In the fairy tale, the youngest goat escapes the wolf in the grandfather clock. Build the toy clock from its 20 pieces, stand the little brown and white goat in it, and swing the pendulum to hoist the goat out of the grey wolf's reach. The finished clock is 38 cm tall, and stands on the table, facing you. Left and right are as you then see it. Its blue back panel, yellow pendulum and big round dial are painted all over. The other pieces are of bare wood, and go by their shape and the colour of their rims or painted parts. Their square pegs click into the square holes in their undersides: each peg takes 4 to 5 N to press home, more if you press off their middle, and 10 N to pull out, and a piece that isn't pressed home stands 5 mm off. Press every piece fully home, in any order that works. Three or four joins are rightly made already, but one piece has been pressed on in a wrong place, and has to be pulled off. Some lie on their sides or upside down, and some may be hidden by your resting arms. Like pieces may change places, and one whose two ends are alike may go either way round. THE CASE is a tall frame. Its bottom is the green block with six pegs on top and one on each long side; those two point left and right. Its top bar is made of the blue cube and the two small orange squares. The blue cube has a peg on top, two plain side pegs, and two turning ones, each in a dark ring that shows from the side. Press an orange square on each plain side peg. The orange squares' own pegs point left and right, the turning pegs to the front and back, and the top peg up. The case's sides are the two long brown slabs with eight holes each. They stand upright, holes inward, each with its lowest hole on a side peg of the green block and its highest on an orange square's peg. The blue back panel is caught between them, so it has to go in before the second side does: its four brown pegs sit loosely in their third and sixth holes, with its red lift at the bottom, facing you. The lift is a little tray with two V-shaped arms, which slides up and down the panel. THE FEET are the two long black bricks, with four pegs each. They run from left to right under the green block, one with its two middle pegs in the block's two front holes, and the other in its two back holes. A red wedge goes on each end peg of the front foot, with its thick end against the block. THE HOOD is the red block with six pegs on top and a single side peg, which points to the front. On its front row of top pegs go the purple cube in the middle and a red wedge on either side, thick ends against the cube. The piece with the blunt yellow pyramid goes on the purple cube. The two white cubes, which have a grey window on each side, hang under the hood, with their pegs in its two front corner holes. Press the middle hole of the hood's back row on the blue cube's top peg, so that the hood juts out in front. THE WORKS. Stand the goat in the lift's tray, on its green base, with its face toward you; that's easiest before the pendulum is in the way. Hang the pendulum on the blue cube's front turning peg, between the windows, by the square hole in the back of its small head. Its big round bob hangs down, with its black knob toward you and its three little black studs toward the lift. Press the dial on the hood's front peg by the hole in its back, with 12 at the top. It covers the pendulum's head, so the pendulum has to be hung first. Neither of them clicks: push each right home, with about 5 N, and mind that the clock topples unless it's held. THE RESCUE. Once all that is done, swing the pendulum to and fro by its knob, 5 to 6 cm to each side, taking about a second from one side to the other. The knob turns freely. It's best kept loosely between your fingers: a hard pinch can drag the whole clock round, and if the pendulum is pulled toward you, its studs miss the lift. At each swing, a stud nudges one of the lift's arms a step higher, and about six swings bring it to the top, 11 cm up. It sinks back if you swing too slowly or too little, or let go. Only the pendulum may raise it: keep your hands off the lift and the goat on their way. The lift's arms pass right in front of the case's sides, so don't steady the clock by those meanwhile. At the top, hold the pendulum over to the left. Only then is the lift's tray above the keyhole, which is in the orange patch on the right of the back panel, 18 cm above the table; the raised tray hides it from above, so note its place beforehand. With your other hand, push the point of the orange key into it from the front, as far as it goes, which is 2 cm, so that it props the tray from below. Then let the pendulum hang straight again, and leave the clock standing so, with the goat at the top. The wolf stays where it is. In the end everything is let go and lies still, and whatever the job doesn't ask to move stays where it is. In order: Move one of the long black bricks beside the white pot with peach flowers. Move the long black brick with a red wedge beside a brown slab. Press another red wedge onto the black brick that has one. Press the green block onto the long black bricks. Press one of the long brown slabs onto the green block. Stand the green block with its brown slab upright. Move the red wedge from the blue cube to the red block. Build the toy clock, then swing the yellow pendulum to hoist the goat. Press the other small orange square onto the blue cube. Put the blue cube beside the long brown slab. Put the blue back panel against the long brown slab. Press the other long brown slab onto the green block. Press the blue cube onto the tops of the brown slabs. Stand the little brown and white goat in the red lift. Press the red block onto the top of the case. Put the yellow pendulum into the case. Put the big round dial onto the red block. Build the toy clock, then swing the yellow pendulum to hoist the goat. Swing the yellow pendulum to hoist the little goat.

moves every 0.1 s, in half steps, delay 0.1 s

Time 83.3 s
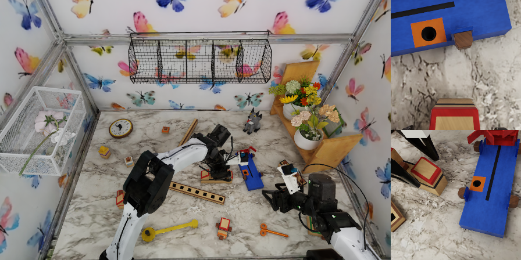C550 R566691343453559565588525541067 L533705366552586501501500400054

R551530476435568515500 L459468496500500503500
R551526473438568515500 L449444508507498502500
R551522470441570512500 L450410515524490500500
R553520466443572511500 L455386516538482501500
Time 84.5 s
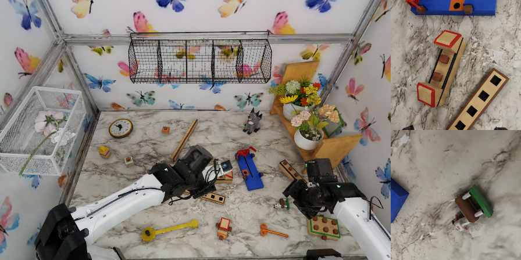C550 R585695333493594533565529430067 L510674343548574547539530413054

R561484433458582483500 L420446440515450444500
R562482429459582481500 L432462456510458448500
R562476426462582475500 L453474475505468458500
R563470423462582472500 L469482480502476466500
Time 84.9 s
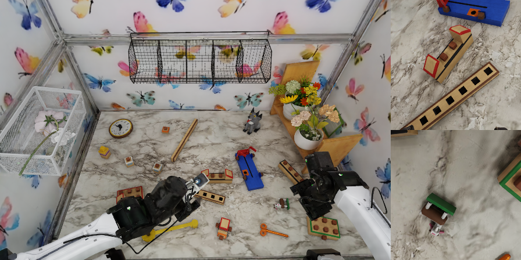C550 R592692328507598517535514408067 L497669330552559562562524425054

R557464441472582471500 L483478493503484476500
R552462459482582473500 L491476502504488483500
R545480479491572478500 L497474508505490488500
R540498491495564483500 L498476507506492489500
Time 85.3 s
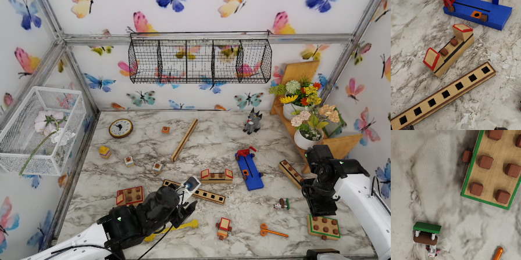C550 R597687326519598505500505400067 L494670327553556564568518429054

R536520474488544487500 L508464509508494491500
R532534458484528488500 L519452510508496491500
R524528455484514491500 L518450511508496491500
R518520457485508492500 L512450511508496488500
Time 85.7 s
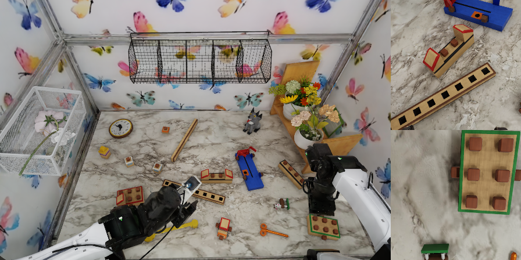C550 R600690325523597499479503402067 L495669328552556564569517429054

R510506469491504492500 L502456509508494488500
R503504470491504492500 L500456506508494488500
R503504468491504492500 L500456506509494489500
R506504468491504492500 L500456506509496489500
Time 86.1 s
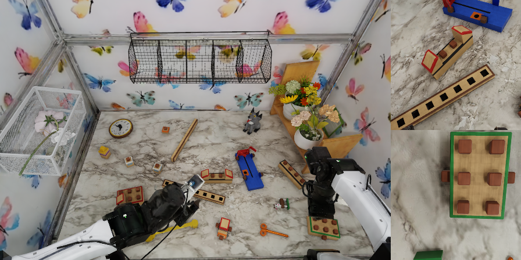C550 R600692324523597497478503403067 L497669328552557564569517429054

R510502469491502492500 L500458506509496489500
R510502469491502492500 L498460507509496489500
R510500472488502492500 L498458507509496489500
R512502471488502492500 L498460507509496489500
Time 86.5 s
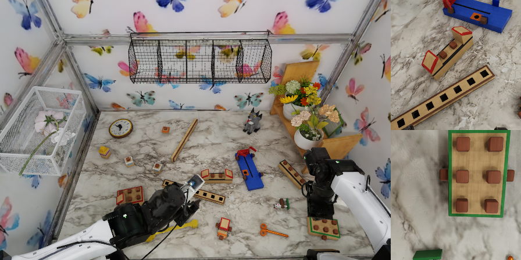C550 R600692323523597498477503403067 L497669328552557564569517429054

R512502471488502492500 L498458507509496489500
R512502471488500492500 L498460507509496489500
R512502471488500492500 L498460507509496489500
R512502471488500492500 L498460507509496489500
R512502471488500492500 L500460506509496489500
R512502471488502492500 L498460507509496489500
R510500472489500494500 L501462507509496489500
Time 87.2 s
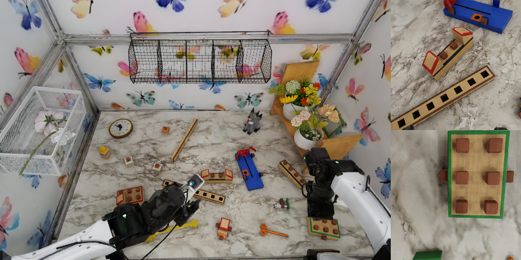C550 R600692323524597497477503403067 L496669328552556565569517430054

R506500476490500495500 L501464507508496491500
R504500480492500497500 L502466506508498491500
R504500480492500497500 L502466506508498491500
R504500480493502498500 L502466506508498491500
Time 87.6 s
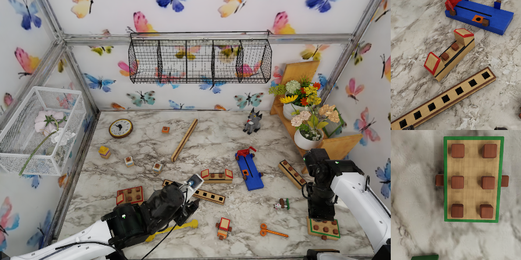C550 R601692322525597496477502403067 L496668328551556565569518430054

R502500482493502498500 L502466506508498491500
R502500482493502498500 L502466506508498491500
R502500482493500498500 L502466506508498491500
R502500482493500498500 L502470506506498492500
R502500482493500498500 L501480504503498495500
R502500482493500498500 L500492503
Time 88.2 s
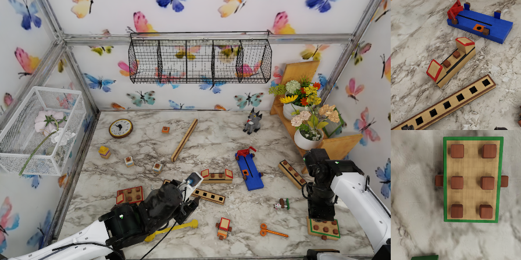C550 R601692322525597496477502403067 L497665329553552567570517431054

R502500482493500498500
R502498485493500498500
R503498489
R503498495
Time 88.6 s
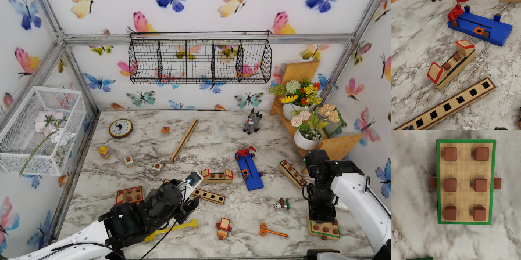C550 R601692320525597494477500403067 L497664329553552567570517431054

hold
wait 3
R504508499
R506518498
R509532495
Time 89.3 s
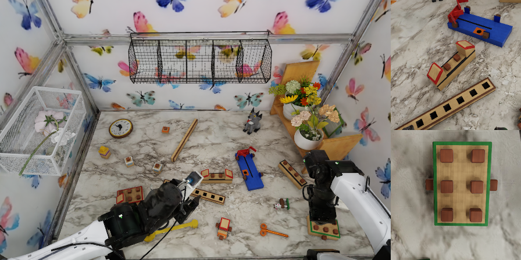C550 R601693319526596492477498403067 L497664329553552567570517431054

R513540499
R514544504
R515546511507498499500
R513546512507498499500
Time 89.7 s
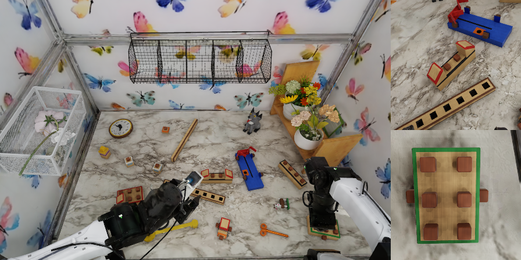C550 R603699316526596489475495403067 L497664329553552567570517431054

R513546515508496500500
R512542516508496500500
R512536516508496500500
R509528519507496499500
